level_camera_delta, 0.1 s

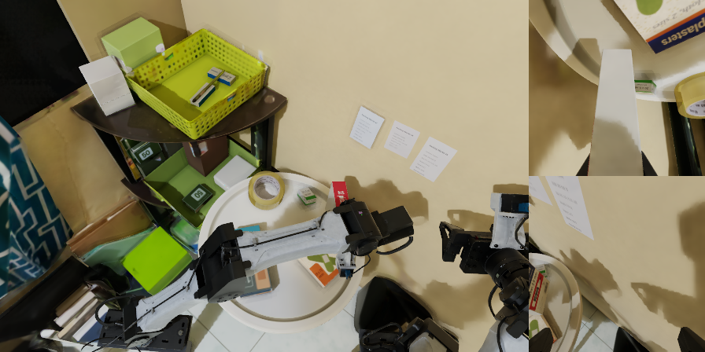R 397 566 244, 4 55 83, 100 0 -5, 95. L 195 729 340, 3 78 62, -100 3 1, 30. Camera 960, 1 84 53, 100 -1 0

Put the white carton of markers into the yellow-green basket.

R500500500500500500501 L500500500500500500489
